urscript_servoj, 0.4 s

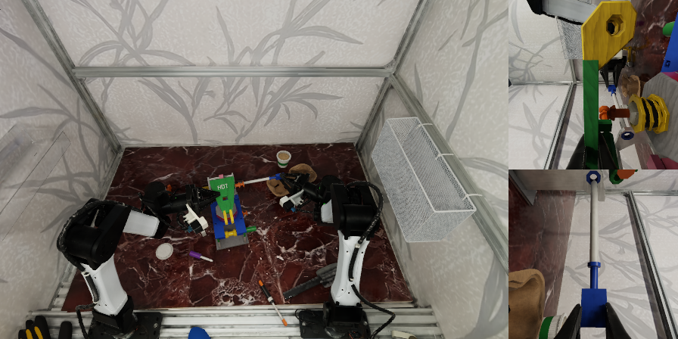R joints -3 126 51 75 -59 -90, 464 -183 122, 55 84 0, -1 0 100, 24. L joints -15 109 40 70 62 90, 350 52 176, 22 -97 1, 1 -1 -100, 10. Camera -121 -72 892, 63 0 -78, -1 -100 0
servoj([-0.0475, 2.2001, 0.8957, 1.3096, -1.0379, -1.5726]) # right
rq_move(191) # right
servoj([-0.2570, 1.8991, 0.7026, 1.2228, 1.0756, 1.5641]) # left
rq_move(228) # left

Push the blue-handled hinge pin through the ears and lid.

rq_move(255) # right
servoj([-0.2575, 1.8993, 0.6822, 1.2348, 1.0685, 1.5646]) # left
rq_move(255) # left
